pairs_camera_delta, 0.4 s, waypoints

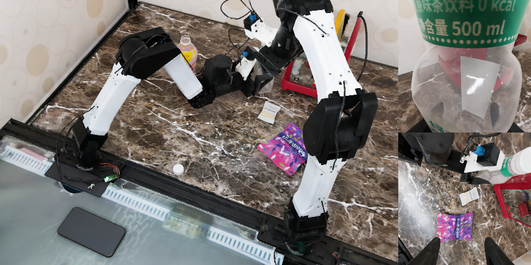R 186 -166 973, -6 31 95, 73 -63 25, 53. L 199 -187 1216, 86 -32 40, 50 70 -51, 58. Camera 929, 0 -62 -79

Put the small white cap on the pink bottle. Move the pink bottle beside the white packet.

R: position x=-23 y=+25 z=+2 rotation rx=-2.1 ry=-5.5 rz=-13.4 grip=-1 | L: position x=+1 y=+15 z=+20 rotation rx=-2.9 ry=-0.5 rz=+2.1 grip=-40
